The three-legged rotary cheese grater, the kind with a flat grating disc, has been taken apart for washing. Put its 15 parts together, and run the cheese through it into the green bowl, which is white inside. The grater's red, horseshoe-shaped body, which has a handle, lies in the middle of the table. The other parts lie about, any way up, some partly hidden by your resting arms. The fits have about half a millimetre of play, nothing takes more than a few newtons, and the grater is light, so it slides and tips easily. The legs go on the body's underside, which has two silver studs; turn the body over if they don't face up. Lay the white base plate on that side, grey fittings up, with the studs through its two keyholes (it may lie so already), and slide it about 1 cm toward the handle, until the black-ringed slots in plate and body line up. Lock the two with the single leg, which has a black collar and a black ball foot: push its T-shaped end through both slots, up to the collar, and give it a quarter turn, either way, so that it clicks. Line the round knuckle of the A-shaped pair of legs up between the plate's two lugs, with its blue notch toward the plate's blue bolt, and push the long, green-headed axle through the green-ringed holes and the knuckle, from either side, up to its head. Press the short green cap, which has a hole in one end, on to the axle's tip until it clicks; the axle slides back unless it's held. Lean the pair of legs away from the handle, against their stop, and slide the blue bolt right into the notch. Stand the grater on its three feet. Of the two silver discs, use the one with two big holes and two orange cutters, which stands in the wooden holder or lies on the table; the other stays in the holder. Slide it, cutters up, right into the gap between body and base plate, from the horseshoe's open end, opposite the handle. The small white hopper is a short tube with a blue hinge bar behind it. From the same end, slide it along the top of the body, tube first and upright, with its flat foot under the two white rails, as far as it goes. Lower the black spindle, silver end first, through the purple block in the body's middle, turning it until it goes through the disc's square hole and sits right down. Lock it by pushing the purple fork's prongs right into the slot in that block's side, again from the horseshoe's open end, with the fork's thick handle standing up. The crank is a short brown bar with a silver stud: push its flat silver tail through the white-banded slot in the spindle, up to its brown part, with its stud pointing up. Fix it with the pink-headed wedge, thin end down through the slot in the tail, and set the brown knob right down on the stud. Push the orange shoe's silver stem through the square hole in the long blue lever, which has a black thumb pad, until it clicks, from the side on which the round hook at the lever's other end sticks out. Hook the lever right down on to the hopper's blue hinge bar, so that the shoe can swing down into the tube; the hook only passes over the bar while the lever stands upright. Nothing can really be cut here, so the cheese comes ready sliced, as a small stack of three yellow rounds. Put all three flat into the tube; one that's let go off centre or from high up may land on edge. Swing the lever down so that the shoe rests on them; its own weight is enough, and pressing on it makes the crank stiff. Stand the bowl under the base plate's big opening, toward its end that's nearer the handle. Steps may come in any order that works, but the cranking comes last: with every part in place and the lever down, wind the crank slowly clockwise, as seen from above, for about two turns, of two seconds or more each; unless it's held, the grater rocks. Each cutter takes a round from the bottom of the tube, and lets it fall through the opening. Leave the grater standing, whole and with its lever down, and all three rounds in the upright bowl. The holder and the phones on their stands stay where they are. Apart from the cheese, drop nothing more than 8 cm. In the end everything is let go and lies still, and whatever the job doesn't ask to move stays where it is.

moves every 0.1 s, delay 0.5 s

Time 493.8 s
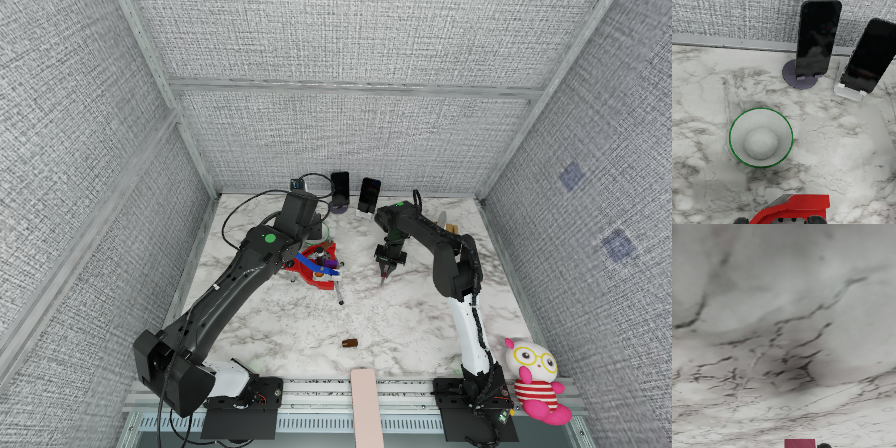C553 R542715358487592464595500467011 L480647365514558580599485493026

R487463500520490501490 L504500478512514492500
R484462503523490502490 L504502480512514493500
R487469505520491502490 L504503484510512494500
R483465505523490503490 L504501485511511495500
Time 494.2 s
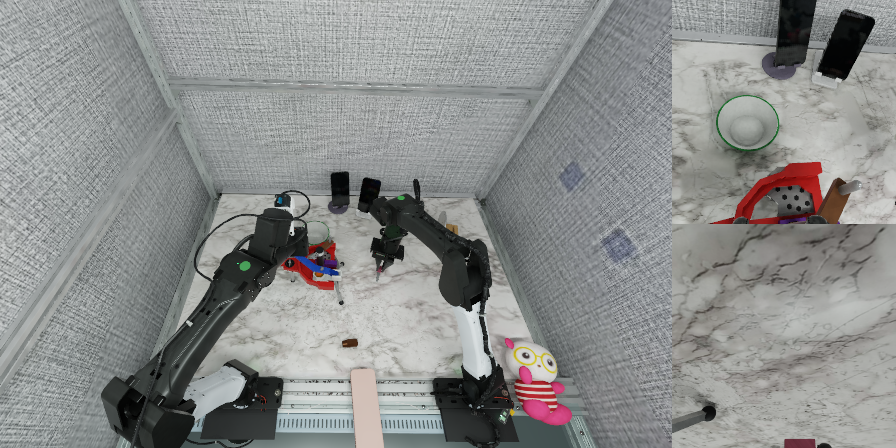C553 R534699356485596477597510477011 L475651354528552580595476482026

R481462506525489503490 L506501485512511495500
R478459506528488503490 L504509483511511495500
R474454506531487504490 L504510482512511495500
R473455507532487505490 L505510484512511496500
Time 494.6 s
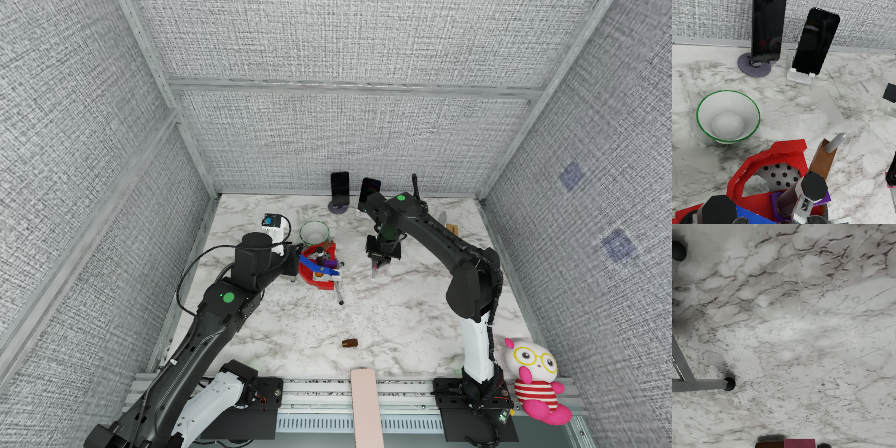C553 R529690353485598490598514488011 L473655346539545581592472471026

R474456509532487506490 L506512485513511496500
R474458511532488506490 L506512485513511497500
R474458513532488506490 L505513485513511497500
R473458513532489507490 L506504490511509497500
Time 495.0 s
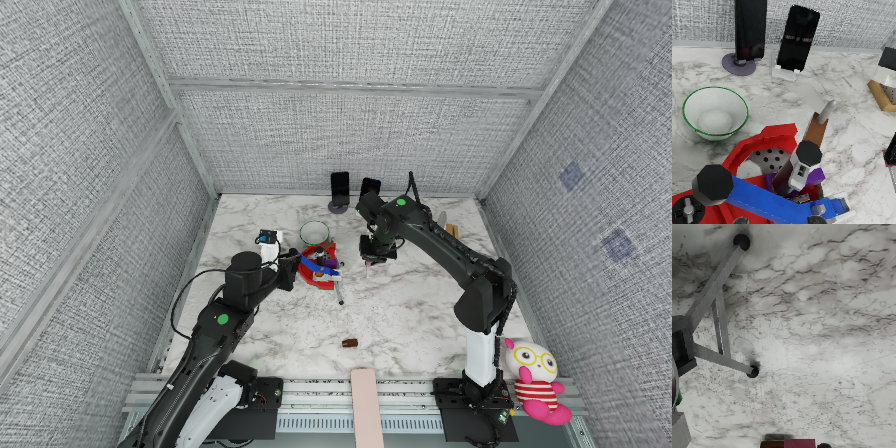C553 R522681350482598506598518503011 L473660341546537581588471463026

R473458513532489507490 L506495495509507498500
R474458513531490508490 L507490499507505499500
R474458514531490508490 L505491500506504499500
R475458514530491509490 L504493500504503500500
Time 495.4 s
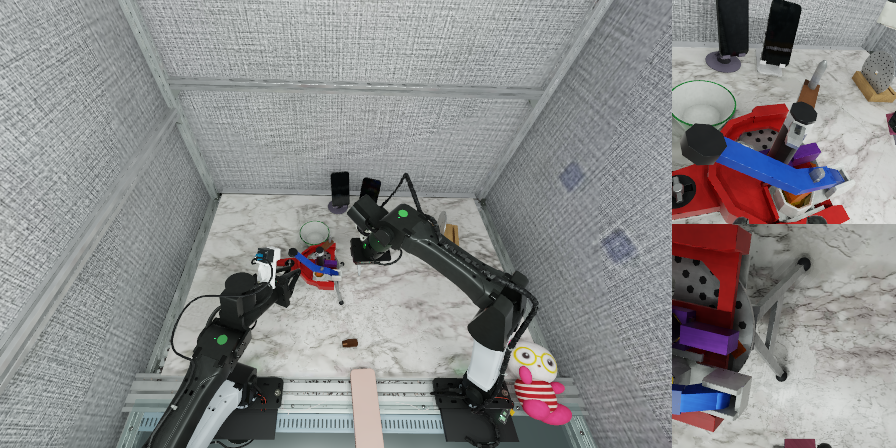C553 R515673348475594524596519522011 L473668335553529580584472454026

R475458514530492509490 L504495500504503500500
R476458513529492510490 L503497500503502500500
R476457512529493510490 L502498500
R477457512528493511490
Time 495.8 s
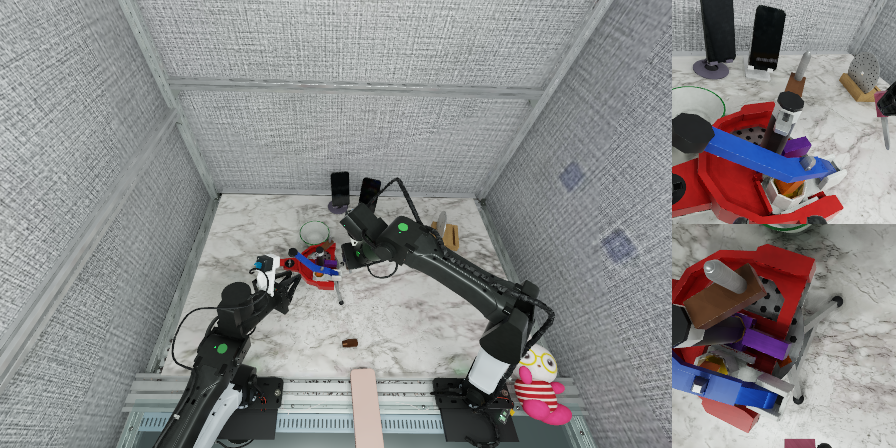C553 R508668346468587538591517538011 L473668334556525579582473450026

R477456512527494511490
R478457511526494511490 L500503500
R479457511525495512490 L500502500
R481458509525495512490
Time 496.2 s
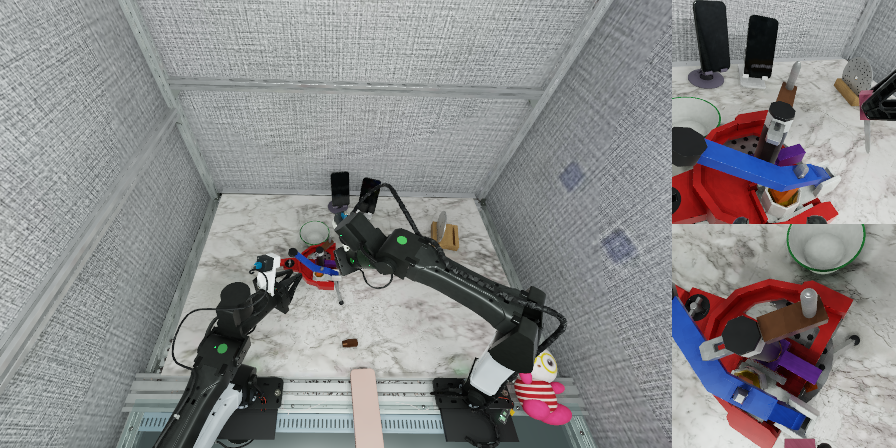C553 R502665345461578548585511551011 L474666334558522579581475447026

R482457509524495512490
R483457509523496513490
R483457509523496513490
R485459508521497513490
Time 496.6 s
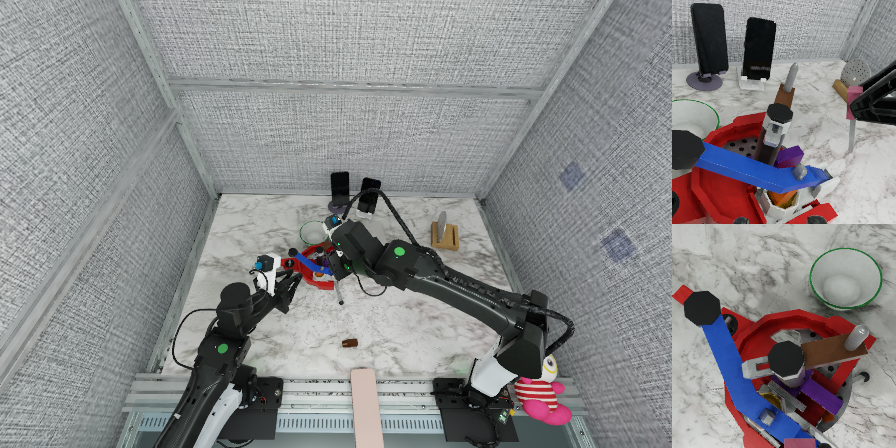C553 R496663345454570555580505560011 L474666334558522578581475447026

R485460507521497513490
R487460507519498513490
R488460507519499513490
R490459508517499513490
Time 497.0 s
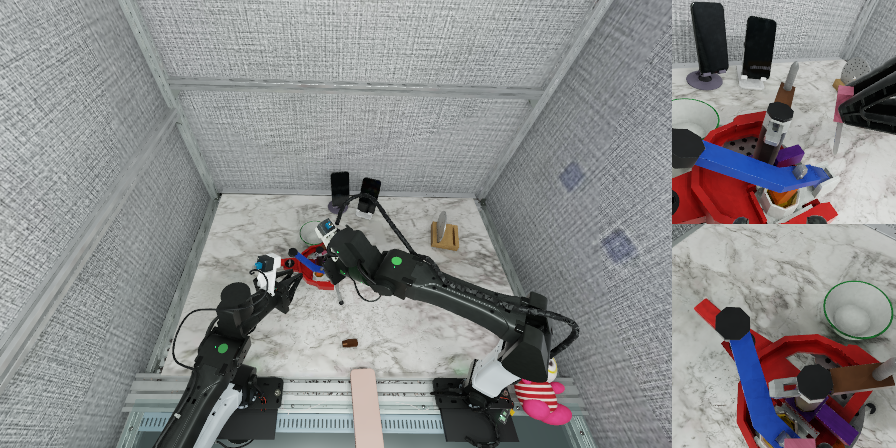C553 R492662345448562559574500567011 L474666334558522578581475447026

R491461508516500513490
R493462509515500513490
R494464509514500512490
R495465510513501512490
